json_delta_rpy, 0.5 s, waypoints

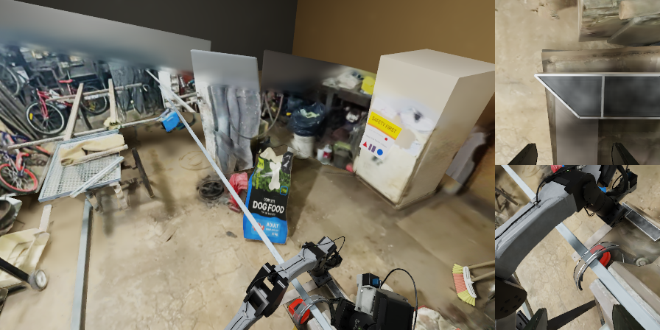R 341 31 363, 37 62 -69, 52 -75 -40, 50. L 560 173 20, 27 -14 -95, -33 -94 4, 58. Camera -32 -7 1067, 54 57 -62, 73 -69 0

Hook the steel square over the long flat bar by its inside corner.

{"right": {"position": {"x": 0.1, "y": 0.3, "z": -0.5}, "rotation": {"roll": -0.2, "pitch": 0.1, "yaw": -0.2}, "grip": 0.55}, "left": {"position": {"x": -5.6, "y": -0.6, "z": -29.0}, "rotation": {"roll": -0.5, "pitch": 1.4, "yaw": 0.0}}}
